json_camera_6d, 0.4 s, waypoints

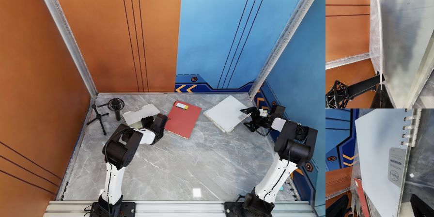R 504 54 1019, -43 -16 89, 37 87 34, 94. L -118 68 1005, -50 -36 79, 16 86 49, 2. Camera 890, 0 -63 -77
{"right": {"position": [0.504, 0.054, 1.019], "rotation": [0.826, -0.470, 0.312, 0.367, 0.868, 0.335], "gripper": 0.094}, "left": {"position": [-0.118, 0.068, 1.005], "rotation": [0.851, -0.371, 0.372, 0.157, 0.855, 0.494], "gripper": 0.002}}

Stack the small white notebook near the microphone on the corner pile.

{"right": {"position": [0.489, 0.070, 0.974], "rotation": [0.770, -0.497, 0.399, 0.360, 0.856, 0.371], "gripper": 0.094}, "left": {"position": [-0.098, 0.101, 0.951], "rotation": [0.932, -0.283, 0.227, 0.136, 0.853, 0.503], "gripper": 0.000}}
